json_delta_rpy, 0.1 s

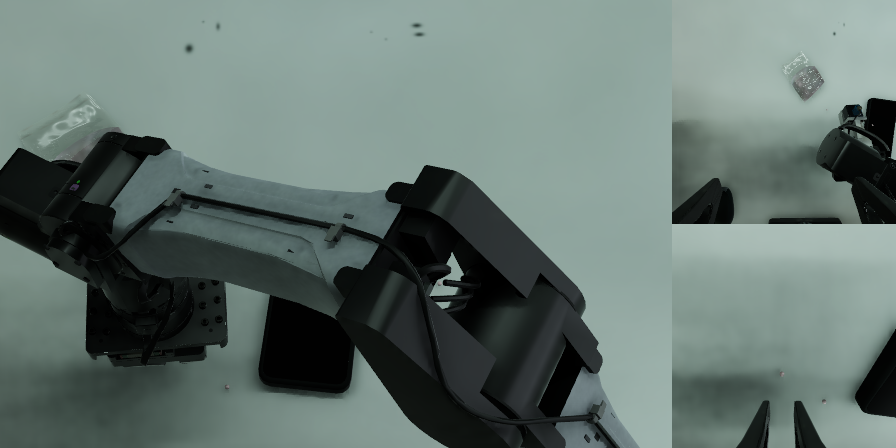R 223 132 35, -2 -1 -100, 3 -100 1, 19. L 267 273 306, 45 1 -89, -1 -100 -2, 95. Camera -83 17 823, 47 -3 -88, -6 -100 0

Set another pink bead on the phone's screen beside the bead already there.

{"right": {"position": {"x": -0.4, "y": -0.3, "z": -0.9}, "rotation": {"roll": -0.1, "pitch": 0.1, "yaw": -0.1}, "grip": 0.21}}
